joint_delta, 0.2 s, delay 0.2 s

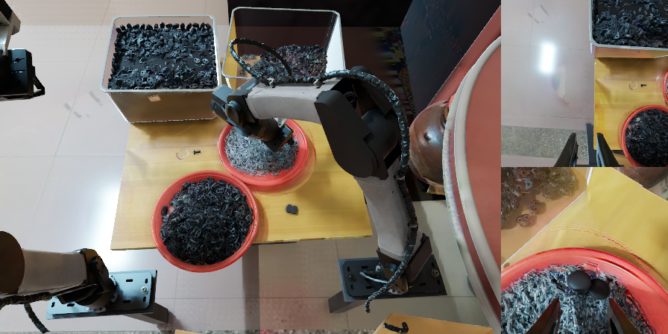R joints 44 127 91 -59 39 97, 361 -105 44, 39 -50 -77, -79 -62 0, 44. L joints 14 77 98 -83 7 10, 277 347 314, 48 -1 -88, 2 -100 2, 20. Camera -121 5 714, 50 -3 -87, -6 -100 0

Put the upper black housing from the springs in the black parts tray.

R494500493500534507499 L500500500500500500501
